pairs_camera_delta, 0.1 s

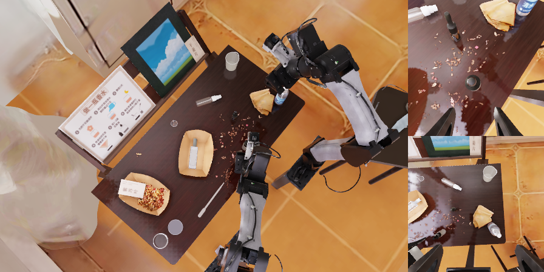R 222 -194 1018, -33 -8 94, 69 -70 19, 92. L 156 61 1177, 3 -40 91, 100 6 -1, 49. Camera 1230, 0 -27 -96

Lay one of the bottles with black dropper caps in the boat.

R: position x=+0 y=+0 z=+0 | L: position x=+0 y=-24 z=+6 rotation rx=+0.3 ry=+0.1 rz=-1.1 grip=+1
